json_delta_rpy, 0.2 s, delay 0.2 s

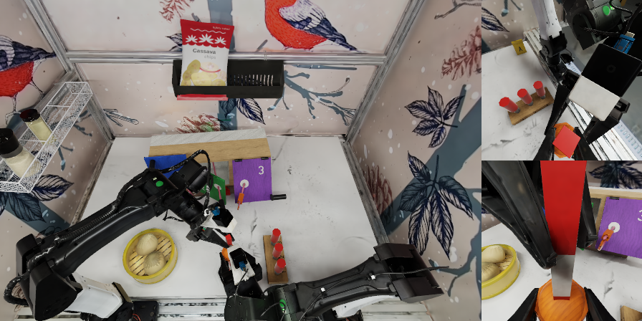R 118 -16 193, 89 41 -21, 42 -91 1, 42. L 123 -10 266, -42 -73 -55, -87 50 0, 16. Camera -116 -31 883, 63 -2 -77, -1 -100 2

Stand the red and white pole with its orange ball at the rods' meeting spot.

{"right": {"position": {"x": 0.7, "y": 0.0, "z": -0.5}, "grip": 0.00}, "left": {"position": {"x": -0.7, "y": 0.0, "z": -1.8}, "rotation": {"roll": 0.3, "pitch": -0.4, "yaw": -0.4}, "grip": 0.00}}
